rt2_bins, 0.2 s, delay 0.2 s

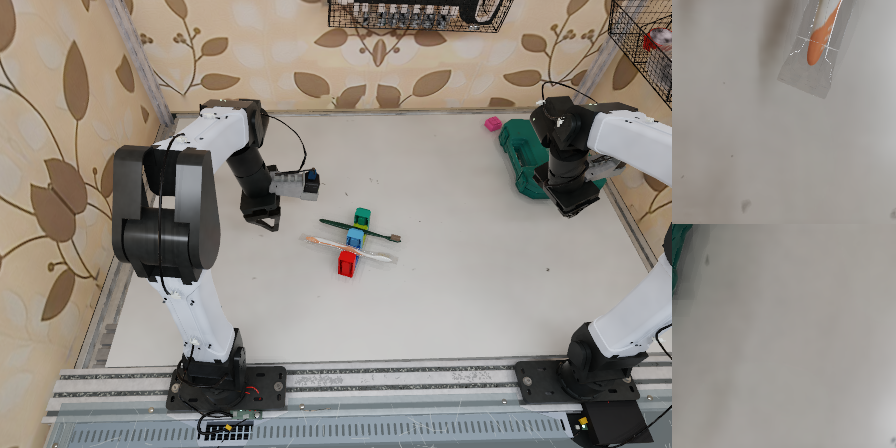R 319 -347 123, 12 -41 -90, -96 -28 0, 58. L 309 237 107, -3 -20 -98, -100 -4 4, 59. Camera -175 122 748, 58 -1 -81, -2 -100 0

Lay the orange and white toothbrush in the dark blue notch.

0 128 128 128 128 128 128 96 128 128 128 128 128 128 92
